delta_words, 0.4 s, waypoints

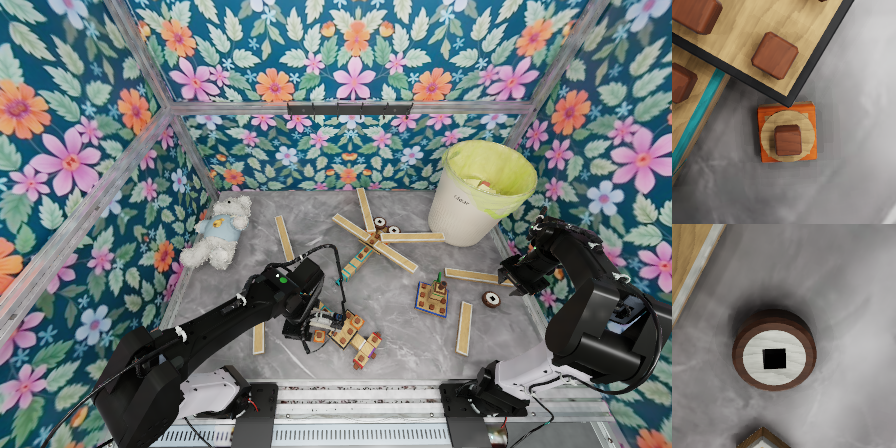R 497 683 308, -1 100 -1, 40 -1 -92, 36. L -69 713 207, 24 97 -5, -19 -1 -98, 59. Camera 799, 0 78 62, 100 0 0

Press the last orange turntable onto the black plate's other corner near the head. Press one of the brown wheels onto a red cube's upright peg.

R right 4 down 32 away 1 ccw 1 tipleft 1 close 1 L right 0 tipaway 0 open 1
